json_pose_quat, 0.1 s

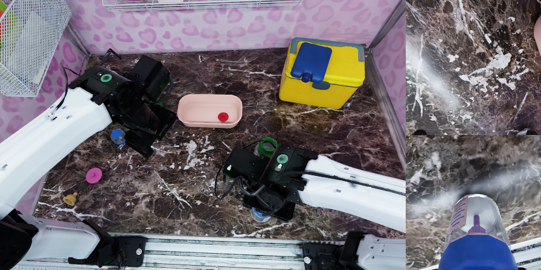R 112 -107 97, -2 -1 -100, -33 -94 2, 52. L 258 152 174, 14 -8 -99, 83 -53 16, 70. Camera -4 -8 699, 46 9 -88, 4 -100 -8
{"right": {"position": [0.112, -0.107, 0.097], "rotation": [0.009, 0.985, -0.170, -0.007], "gripper": 0.052}, "left": {"position": [0.258, 0.152, 0.174], "rotation": [0.067, 0.873, 0.481, 0.043], "gripper": 0.070}}

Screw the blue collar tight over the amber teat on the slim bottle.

{"right": {"gripper": 0.067}, "left": {"gripper": 0.071}}
